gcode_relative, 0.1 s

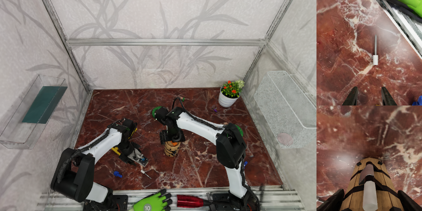R 273 -18 76, -1 0 -100, 14 -99 0, 79. L 175 164 68, -21 -36 -91, -81 59 -4, 35. Camera -124 66 885, 63 -1 -78, -1 -100 1

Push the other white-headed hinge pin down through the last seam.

T1 G91 G1 X0.0 Y0.0 Z0.0 A0.0 B0.0 C0.0 S71.4
T2 G91 G1 X-0.3 Y0.1 Z-0.4 A0.0 B0.0 C0.0 S34.8
